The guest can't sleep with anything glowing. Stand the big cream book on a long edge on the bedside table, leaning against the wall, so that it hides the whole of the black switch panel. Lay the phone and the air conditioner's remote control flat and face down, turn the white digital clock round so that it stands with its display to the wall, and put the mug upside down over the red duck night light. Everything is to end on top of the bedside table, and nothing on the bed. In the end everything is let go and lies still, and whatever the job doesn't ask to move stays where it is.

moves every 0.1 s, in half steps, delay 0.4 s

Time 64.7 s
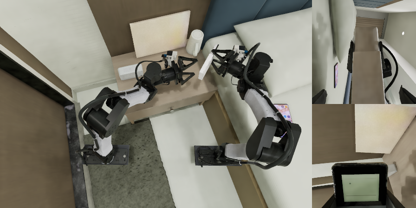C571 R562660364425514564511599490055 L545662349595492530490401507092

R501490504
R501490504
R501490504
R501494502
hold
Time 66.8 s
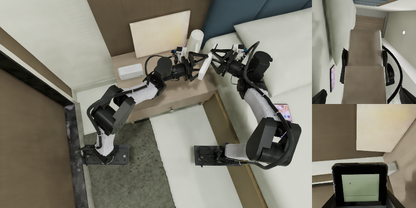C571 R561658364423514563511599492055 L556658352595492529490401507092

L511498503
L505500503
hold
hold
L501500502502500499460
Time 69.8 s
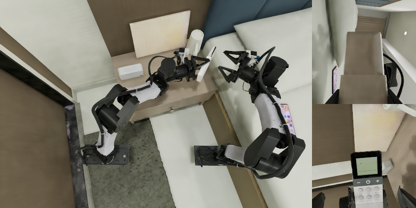C571 R575658355429520567512598483091 L558662352596495529493401508055

R659530435501510394500 L442562524568504583490
R657538429489502395500 L442546538574504584490
R656548425475490399500 L444540546575502586490
R655560420464482404500 L444546546571502589490
R650566410451470410500 L445558543566502594490
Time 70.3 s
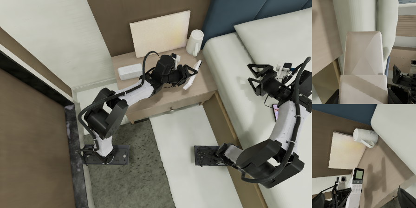C571 R606661341462547580553582477091 L545686350585545529547412500055

R646570401442460416500 L445572542561500598490
R633568394433446427500 L441588543555498597490
R621568387426436439500 L436602538546494595490
R596568400430434454500 L446586531533494570490
R576568412437438467500 L461566525523494546490
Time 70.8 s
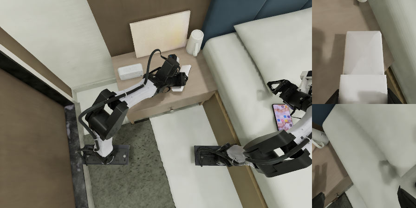C571 R632668326488574566585542468091 L535697354556568546582450474055

R546576440458456480500 L474550517513496526490
R528582464475474490500 L479556506507498517490
R510574477487488497500 L481558497502498514490
R494570479489494505500 L479558491498500515490
R491550482492498508500 L480548489495500514490
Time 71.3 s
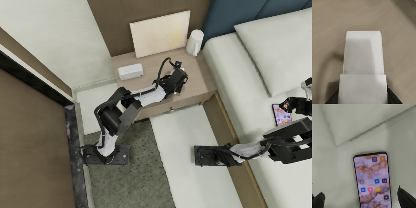C571 R651681309498596526600503495091 L529712360525572564595495468055

R492536484492498508500 L485536490497500511490
R493530487494500508500 L485532491497498511526
R493530487494500508500 L485532491496498509526
R493530487494500508500 L485532491496500509522
R493530487494500508500 L487532489496500509500
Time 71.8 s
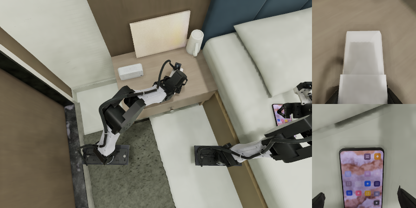C571 R653687308501597523600498501091 L528716360524572566595498468055

R495524489496500507500 L487532489496500509500
R498516492 L489526490496500507500
R500508494 L493514496
R499502496 L497488495
L495470491
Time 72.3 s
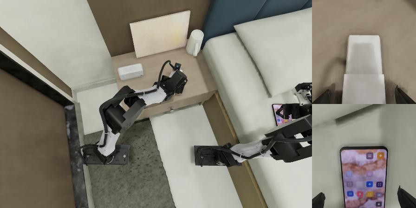C571 R652689307499598521600500501091 L528717360522572566595499469081

L494434485
L495398483
L504384491505500495500
L516374504513500486500
L521390515514498484500
